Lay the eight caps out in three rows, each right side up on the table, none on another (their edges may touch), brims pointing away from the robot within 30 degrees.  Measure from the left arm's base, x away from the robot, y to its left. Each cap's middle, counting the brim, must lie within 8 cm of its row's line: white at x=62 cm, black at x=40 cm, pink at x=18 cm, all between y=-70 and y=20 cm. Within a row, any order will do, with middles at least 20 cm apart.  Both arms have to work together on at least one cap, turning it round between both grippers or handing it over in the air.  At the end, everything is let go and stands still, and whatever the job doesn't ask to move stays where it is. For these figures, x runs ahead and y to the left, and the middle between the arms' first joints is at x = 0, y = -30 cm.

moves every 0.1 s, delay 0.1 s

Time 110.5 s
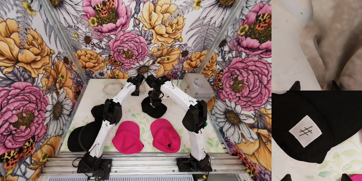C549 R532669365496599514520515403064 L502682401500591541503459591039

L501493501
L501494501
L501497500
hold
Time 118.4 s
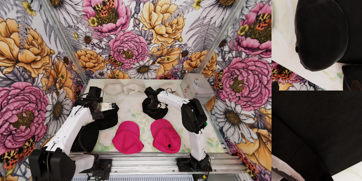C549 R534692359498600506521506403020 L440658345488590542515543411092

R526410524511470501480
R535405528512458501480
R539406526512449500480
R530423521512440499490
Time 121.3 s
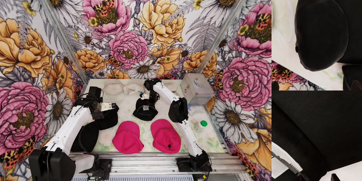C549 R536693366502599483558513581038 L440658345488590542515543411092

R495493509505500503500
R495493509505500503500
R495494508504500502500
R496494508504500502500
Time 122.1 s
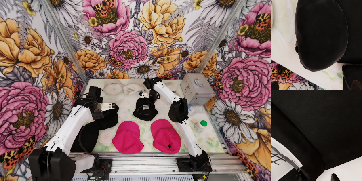C549 R535691368499599487558511581038 L440658345488590542515543411092

R500502499
R500502499
hold
hold
hold
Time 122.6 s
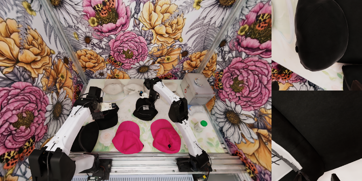C549 R534691368499599486558512581038 L440658345488590541515543411092

R501496500 L500504503
R501493500502500500500 L500509505500499499500
R500482502504500502500 L501521512501497499500
R500471502507500503500 L501529517502495498500
R504456505510504504512 L501532519503494498500
R507446507512508505512 L501529519505494498500
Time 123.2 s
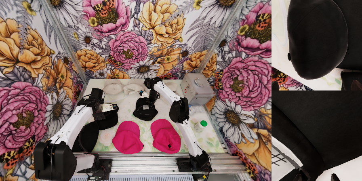C549 R534688368497599490557510581044 L440668347487592538518540410092

R517445514514520505516 L502522515506496499500
R527450519514531504510 L501517512506497499500
R540463526513545503511 L501515508505498499500
R547473532512554502506 L502515506505499499500
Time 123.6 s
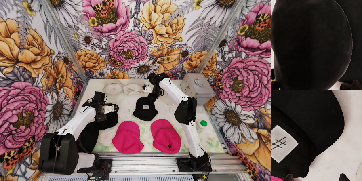C549 R539675373492600503575504566062 L439676349486590540521543412092

R551480534511560503509 L502518502
R552481535512563504506 L502520499
R552479534513564506509 L502517497
R551475535515565507506 L502514497
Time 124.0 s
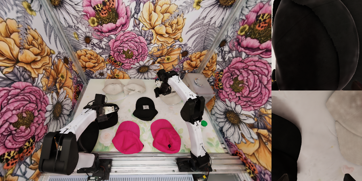C549 R553675383494599512598503521072 L439679351486589544522546414092

R551473536517565508509 L503512496497500500500
R551473536517565508506 L503510495496500500500
R552473536518565509508 L503510493496500500500
R552472538519564510506 L503509492496501500500
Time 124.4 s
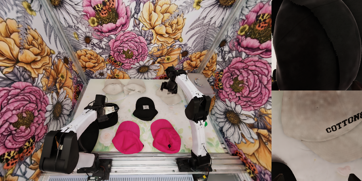C549 R570671395501596526588512454084 L439680352485588545522548415092

R548476536519559510507 L503509492496501499500
R544484533516553509500 L503509492495501499500
R534494524511541507500 L503508492495501499500
R525498518508531505500 L503508492496501499500
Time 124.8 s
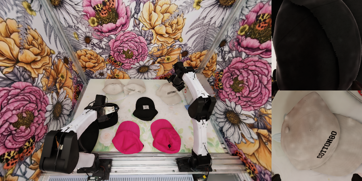C549 R582664405508592539556528422091 L439680352485588545522548415092

R516500509505520502500 L502506493496501499500
R510496507504512500500 L502505494497501499500
R508495506504507498500 L502503495497501499500
R508496505503505497500 L502503495
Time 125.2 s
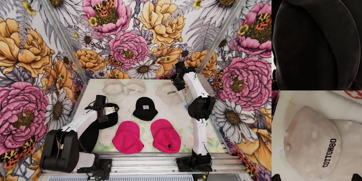C549 R586665408510591540540533414091 L439681351485588545522547415092

R508497505502504497500 L502503495
R508497504502504497500 L501503496
R507497503501503497500 L501502497
R505500501500502498500 L501501498
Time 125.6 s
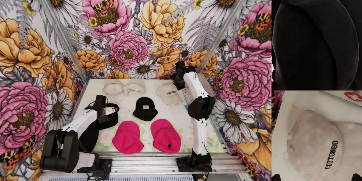C549 R587664409513590542537535414091 L440682351486589544522546414092

R503500500 L500501498
R502502498
R501502498
R500502499
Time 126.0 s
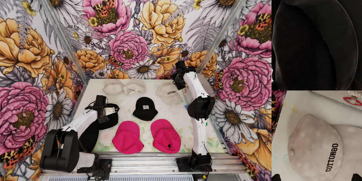C549 R588663409515590542537535414091 L440682350486589543522545413092

hold
hold
hold
R499498500
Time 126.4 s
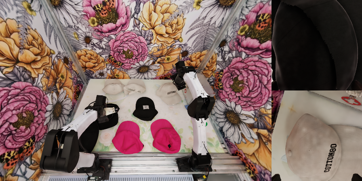C549 R588664409515590541537533413091 L440682350487589543522545413092

R499498500
R499498500
R499498500
hold
R499498500 L500502498
L500505496
L501507494
L501509492
L502507492501500501486
